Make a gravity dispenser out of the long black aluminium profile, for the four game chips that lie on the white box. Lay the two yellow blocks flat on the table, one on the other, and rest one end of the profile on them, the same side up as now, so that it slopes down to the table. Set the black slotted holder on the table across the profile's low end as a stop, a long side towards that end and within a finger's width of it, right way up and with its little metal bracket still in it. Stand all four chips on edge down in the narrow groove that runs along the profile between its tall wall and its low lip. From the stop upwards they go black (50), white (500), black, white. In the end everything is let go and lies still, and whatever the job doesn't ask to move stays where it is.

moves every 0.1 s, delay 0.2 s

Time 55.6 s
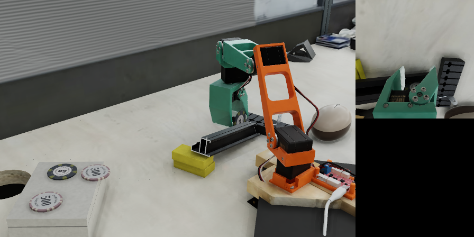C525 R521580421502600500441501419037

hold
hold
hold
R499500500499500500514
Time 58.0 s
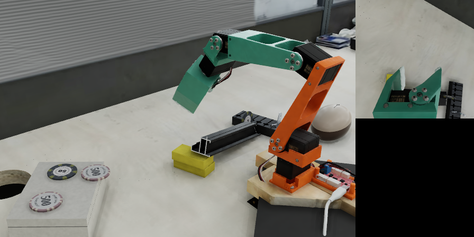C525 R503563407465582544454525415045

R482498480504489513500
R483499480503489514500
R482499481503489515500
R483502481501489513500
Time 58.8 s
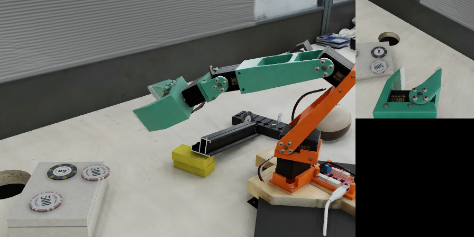C525 R485562390420550533473519406045

R485508481496491513500
R492505489498495507500
R493505491498496506500
R489504489497495510500
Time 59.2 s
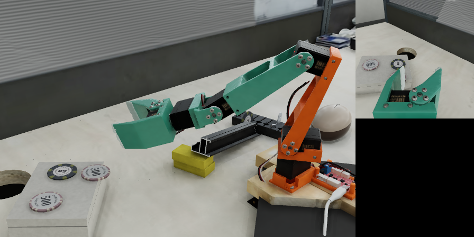C525 R479564382408534520482511402045

R490505489497495508500
R495502494498497505500
R495500495499498505500
R494501495498498506500
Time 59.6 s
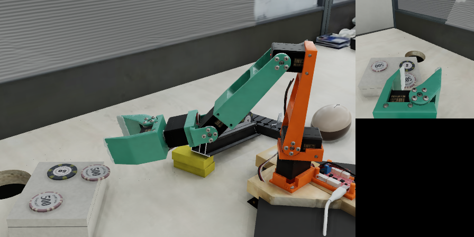C525 R476567378404526513488506401045

R494501495498498506500
R495501495499498505500
R495501495498498505500
R495501495498498505500
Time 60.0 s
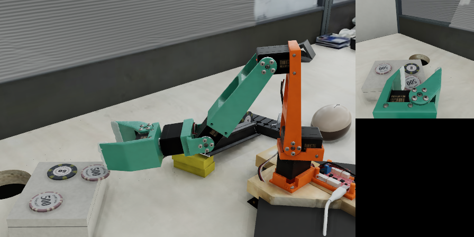C525 R474568376403520510491503400045

R496500496499498504500
R497498498499499503500
R498498499
R499498499
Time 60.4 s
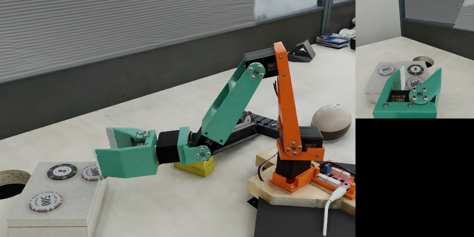C525 R472569374402516507493500400045

R499498500
R499497500
R499497500
R499498500
hold
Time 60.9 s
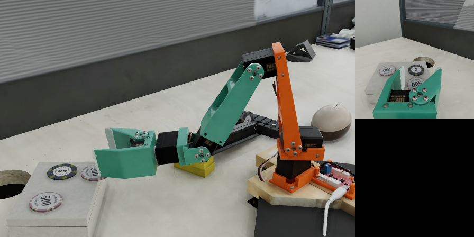C525 R472569374401515507493500400045

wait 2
R495504500502500508500
R489509500503499516500
R493512500502500508500
R499507500
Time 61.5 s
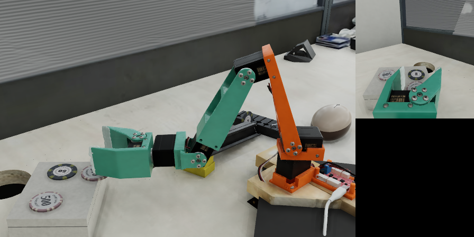C525 R471568374400507506494500400045

R500503500
R500503500
R501503500501500499460
R501503500501500499460
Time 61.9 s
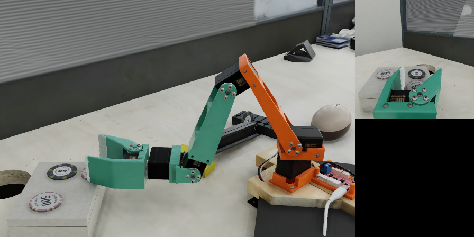C525 R469571374400499506494500400045

R500503500501500498465
R500503500501500498465
R501502500501500499465
R501495500500500494490
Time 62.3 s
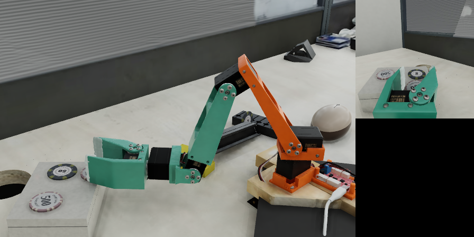C525 R469571374400498506494500400036

R501490500500500488490
R508487508502504487490
R514489515504507486490
R517491518504508485490
R517491518504508485490
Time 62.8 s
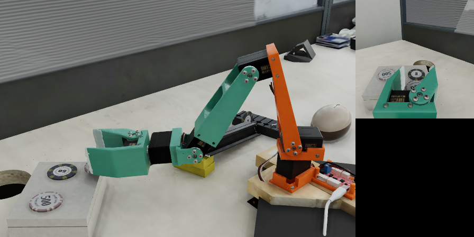C525 R470568374401512506494501400036

R517492518504508485490
R516491518503508486490
R517493517502508486490
R518493517502508486490
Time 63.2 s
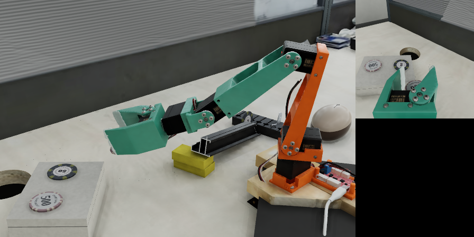C525 R476565381408535518484510402036

R517493518501509487490
R517493518500509488490
R518494518500510487490
R518495518499510487490
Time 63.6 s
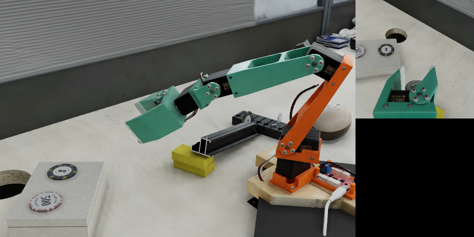C525 R485565388425559529476516404036

R518497518498510487490
R518499518497510486490
R518500517495510486490
R519501517494511487490
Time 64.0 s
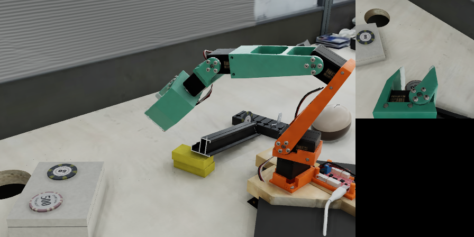C525 R491564395441573535468519407036

R518501517494510488490
R518503516493510488490
R519504516492510488490
R519505516491509488490
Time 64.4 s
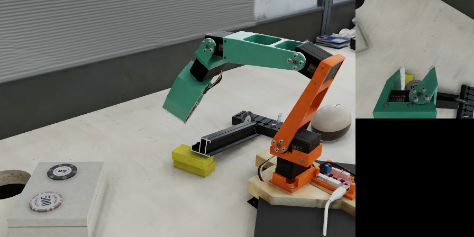C525 R499565401462586535459519411036

R518507516490509490490
R518508515489509490490
R517509513489508491490
R514508512491507493490
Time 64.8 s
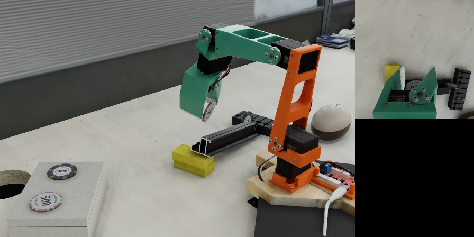C525 R507568409485596524449513415036

R512506510492505495490
R507503505496503498490
R506503504497503498490
R507503505496503498490
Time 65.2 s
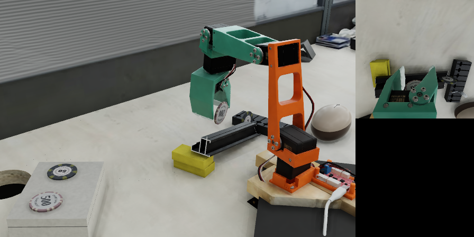C525 R512572413496599512444508418036

R507504505496503498490
R506503504496502498490
R507503504496502498490
R507502505496502498490
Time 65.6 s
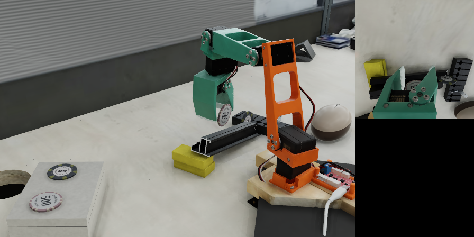C525 R514574414499600507441505419036

R506502504496502498490
R504501502
R503499501
R502499501
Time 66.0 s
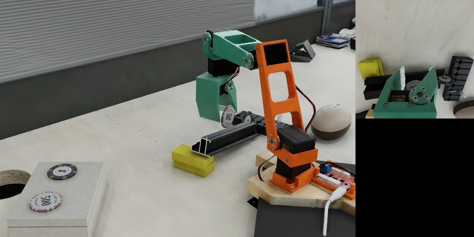C525 R515575416501600501440502420036

R502499501
R502498501
R503499500
R502499501
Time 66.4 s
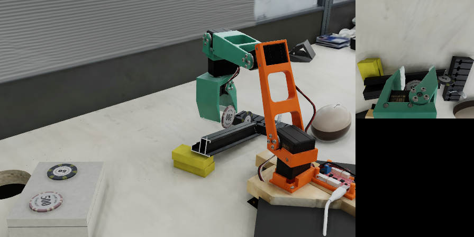C525 R516575416502600501440501420036

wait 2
R501500499
R503502498
R501505497
R498506498
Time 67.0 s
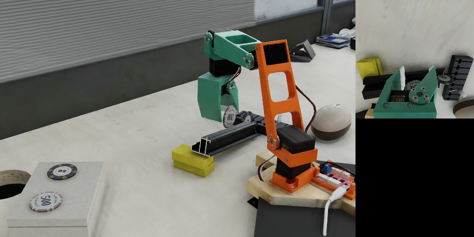C525 R516575415502600499440501420036

R498504498
R499505499
R498507499500501500490
R498507499
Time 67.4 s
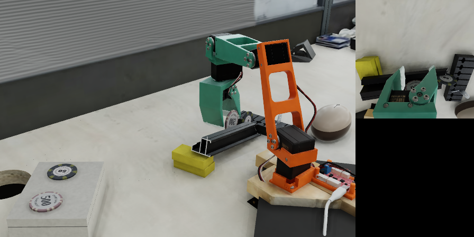C525 R517577415502600499440501420036

R498504498
R498501498
R498501499
R499502499
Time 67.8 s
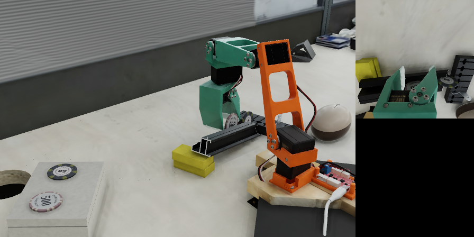C525 R517578415502600499440501420036

R499501499
hold
hold
hold
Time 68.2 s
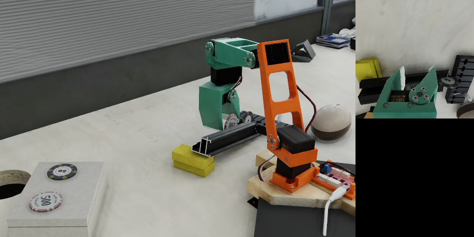C525 R517579415502600499439501421036

hold
R500500500500500500514
R500500500500500500509
R500500500500500500506
hold
